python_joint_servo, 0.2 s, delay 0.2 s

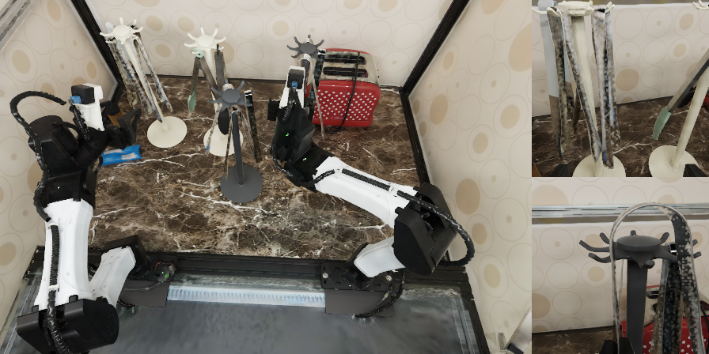R joints 48 83 58 30 55 -5, 377 -98 348, 99 -12 4, -12 -99 -1, 3. L joints 18 43 43 -9 32 5, 301 310 322, 96 -25 -14, -25 -97 1, 73. Camera -158 -40 862, 48 0 -88, 4 -100 2
right.servo_j([0.831, 1.448, 1.018, 0.531, 0.952, -0.080])
right.gripper.move(0.003)
left.servo_j([0.309, 0.758, 0.755, -0.161, 0.556, 0.092])
left.gripper.move(0.073)

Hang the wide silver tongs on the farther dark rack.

right.servo_j([0.772, 1.496, 1.030, 0.546, 0.884, -0.066])
right.gripper.move(0.000)
left.gripper.move(0.072)
